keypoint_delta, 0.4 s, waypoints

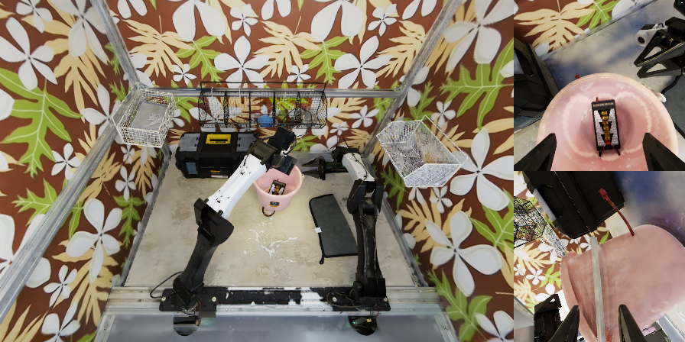R 225 754 624, -98 17 3, 14 86 -50, 32. L 95 629 560, 25 77 58, 87 8 -49, 78. Camera 894, 0 78 63, 100 0 0

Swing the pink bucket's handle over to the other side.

R500500500499496502501504498 L505513476452533461523506486
